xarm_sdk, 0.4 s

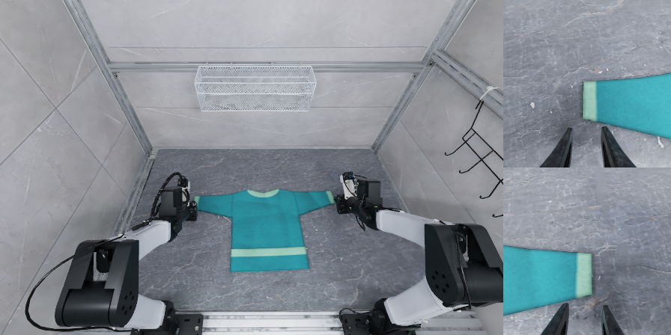R 410 -287 62, 69 9 -71, 12 -99 0, 30. L 380 299 61, 70 -2 -72, -2 -100 0, 30. Camera -47 64 799, 64 0 -77, 0 -100 0
right.set_servo_cartesian([409.6, -286.6, 61.8, 179.9, -44.4, 7.1])
right.set_gripper_position(269)
left.set_servo_cartesian([380.2, 298.7, 60.9, 179.8, -44.1, -1.2])
left.set_gripper_position(269)

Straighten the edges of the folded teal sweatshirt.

right.set_servo_cartesian([441.5, -284.8, 46.3, 180.2, -43.5, 7.5])
right.set_gripper_position(273)
left.set_servo_cartesian([414.3, 299.8, 46.5, 179.8, -43.4, -1.7])
left.set_gripper_position(266)
